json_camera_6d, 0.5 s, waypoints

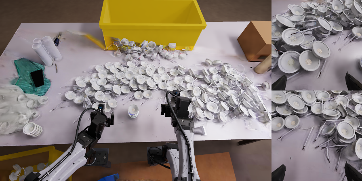R 207 94 849, -1 -21 98, 100 1 2, 91. L -191 136 885, 7 -48 88, 99 11 -2, 91. Camera 950, 1 -51 -86
{"right": {"position": [0.207, 0.094, 0.849], "rotation": [0.011, -0.977, -0.211, 1.000, 0.008, 0.015], "gripper": 0.091}, "left": {"position": [-0.191, 0.136, 0.885], "rotation": [0.089, -0.871, -0.483, 0.994, 0.112, -0.020], "gripper": 0.091}}

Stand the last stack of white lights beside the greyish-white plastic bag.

{"right": {"position": [0.206, 0.085, 0.841], "rotation": [-0.006, -0.970, -0.241, 1.000, -0.011, 0.022], "gripper": 0.092}, "left": {"position": [-0.069, 0.182, 0.859], "rotation": [0.171, -0.807, -0.565, 0.939, 0.307, -0.155], "gripper": 0.092}}
